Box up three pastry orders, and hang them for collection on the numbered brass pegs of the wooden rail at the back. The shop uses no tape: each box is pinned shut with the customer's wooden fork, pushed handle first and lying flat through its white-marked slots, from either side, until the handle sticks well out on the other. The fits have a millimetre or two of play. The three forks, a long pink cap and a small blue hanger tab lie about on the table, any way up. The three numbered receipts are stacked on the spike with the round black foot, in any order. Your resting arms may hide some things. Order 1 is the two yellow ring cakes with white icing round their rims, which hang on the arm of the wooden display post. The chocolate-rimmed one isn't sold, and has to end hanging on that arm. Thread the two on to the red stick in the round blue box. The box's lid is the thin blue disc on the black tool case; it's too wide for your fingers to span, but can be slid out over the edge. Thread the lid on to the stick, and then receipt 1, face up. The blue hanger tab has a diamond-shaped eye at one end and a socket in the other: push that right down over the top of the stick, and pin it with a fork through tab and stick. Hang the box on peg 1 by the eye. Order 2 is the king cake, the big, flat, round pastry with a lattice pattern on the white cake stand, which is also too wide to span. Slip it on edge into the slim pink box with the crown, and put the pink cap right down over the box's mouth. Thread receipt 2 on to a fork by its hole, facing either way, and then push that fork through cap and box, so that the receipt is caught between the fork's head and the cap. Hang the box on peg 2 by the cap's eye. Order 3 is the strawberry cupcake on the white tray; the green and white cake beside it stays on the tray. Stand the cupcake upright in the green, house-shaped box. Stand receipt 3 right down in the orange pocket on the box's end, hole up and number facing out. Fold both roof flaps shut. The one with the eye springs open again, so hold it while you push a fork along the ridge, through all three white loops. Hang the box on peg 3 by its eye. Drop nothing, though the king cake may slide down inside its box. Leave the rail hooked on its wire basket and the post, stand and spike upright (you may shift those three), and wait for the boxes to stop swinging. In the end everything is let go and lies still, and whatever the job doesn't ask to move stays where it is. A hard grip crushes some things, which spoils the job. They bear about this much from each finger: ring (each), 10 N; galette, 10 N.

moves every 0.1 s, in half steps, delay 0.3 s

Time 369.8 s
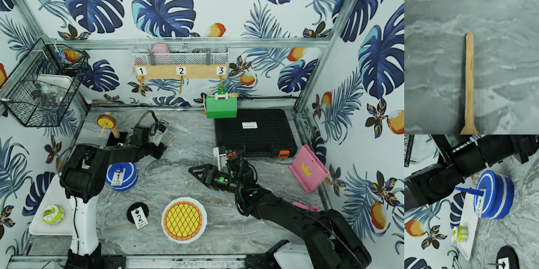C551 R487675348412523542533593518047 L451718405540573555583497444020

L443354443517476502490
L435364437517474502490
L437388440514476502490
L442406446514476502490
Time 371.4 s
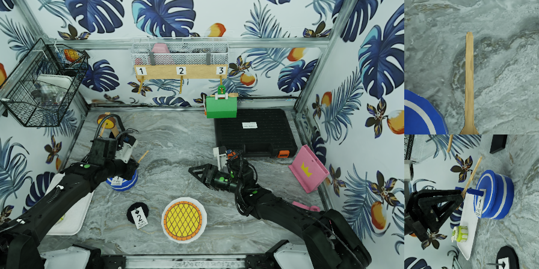C551 R487675348412523542533593518047 L431686359528578556592496460020

L442490456520470502490
L441498460520468502490
L442506462521468504490
L441512467524464501490
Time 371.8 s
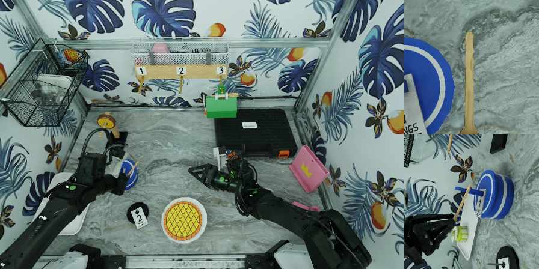C551 R487675348412523542533593518047 L425686346522577559595497468020

L440514476527462502490
L444512483527464502490
L449510497530466502490
L455504510531468501490
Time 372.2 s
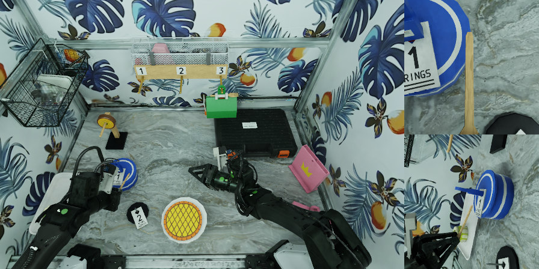C551 R487675348412523542533593518047 L418694336515577562598498479020

L461500518530472499490
L471484538533478500490
L479466555537482499490
L483464556533484500490
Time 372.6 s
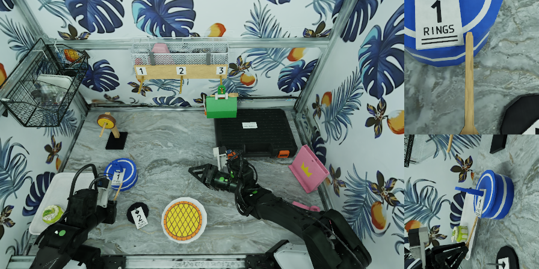C551 R487675348412523542533593518047 L413703330508575566599499489020

L482464555528486500490
L483466552524486501490
L481468550522486503490
L483468544522490503490
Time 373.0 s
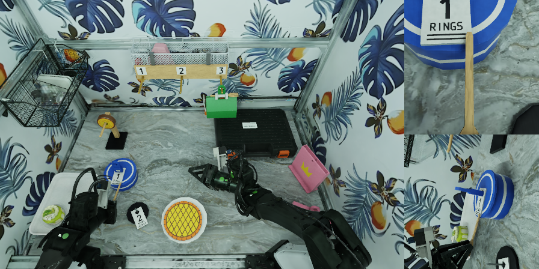C551 R487675348412523542533593518047 L412704333507572570600499491020

L482472535518490504490
L481476528515490503490
L484476525515490503490
L486476524515492503490
